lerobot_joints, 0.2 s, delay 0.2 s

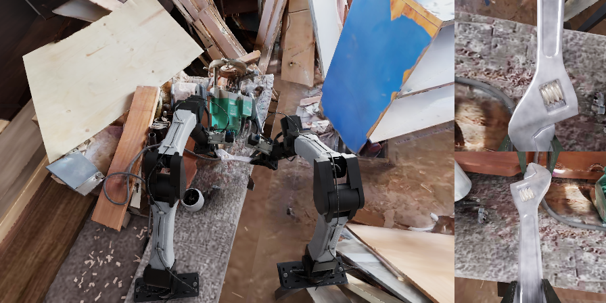R joints 3 108 71 -35 -47 -65, 385 -89 99, 17 74 -65, 97 -24 -2, 21. L joints -14 137 126 -79 26 89, 431 47 95, -11 -42 -90, -97 22 2, 29. Camera -123 37 973, 53 -3 -85, -9 -100 -2
{"right_j1.pos": 2.5, "right_j2.pos": 108.3, "right_j3.pos": 70.9, "right_j4.pos": -35.0, "right_j5.pos": -47.0, "right_j6.pos": -65.0, "right_grip.pos": 23, "left_j1.pos": -14.0, "left_j2.pos": 136.9, "left_j3.pos": 125.8, "left_j4.pos": -79.5, "left_j5.pos": 25.5, "left_j6.pos": 88.5, "left_grip.pos": 32}

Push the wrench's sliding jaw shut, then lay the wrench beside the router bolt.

{"right_j1.pos": 2.5, "right_j2.pos": 108.7, "right_j3.pos": 71.4, "right_j4.pos": -35.5, "right_j5.pos": -47.4, "right_j6.pos": -65.2, "right_grip.pos": 0, "left_j1.pos": -14.0, "left_j2.pos": 136.8, "left_j3.pos": 125.5, "left_j4.pos": -79.3, "left_j5.pos": 26.1, "left_j6.pos": 88.0, "left_grip.pos": 76}
